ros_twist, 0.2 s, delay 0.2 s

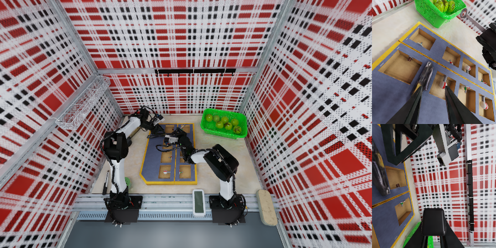R 417 -6 189, 94 33 -5, 10 -13 99, 16. L 455 114 127, 8 -77 -64, -87 -37 34, 42. Camera -123 -76 892, 65 1 -76, 0 -100 -1

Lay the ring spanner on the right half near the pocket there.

right_twist: {linear: {x: -0.004, y: 0.002, z: 0.001}, angular: {x: 0.03, y: 0.00, z: 0.02}}
right_gripper: {position: 0.000}
left_twist: {linear: {x: -0.069, y: -0.051, z: 0.065}, angular: {x: -0.63, y: 1.01, z: 0.30}}
left_gripper: {position: 0.042}
